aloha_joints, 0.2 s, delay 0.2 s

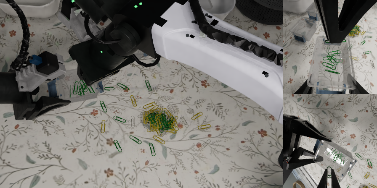R joints 49 112 96 -51 -19 17, 261 80 130, -2 49 -87, 58 -70 -41, 7. L joints -11 79 33 -12 47 49, 251 130 75, 21 -78 -59, -96 -27 1, 56. Camera 3 3 704, 36 -5 -93, -1 -100 5
[-0.200, 1.372, 0.568, -0.215, 0.818, 0.855, 0.60, 0.861, 1.958, 1.669, -0.884, -0.340, 0.296, 0.07]

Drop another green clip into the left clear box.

[-0.200, 1.372, 0.568, -0.215, 0.818, 0.855, 0.15, 0.862, 1.952, 1.670, -0.884, -0.348, 0.296, 0.00]
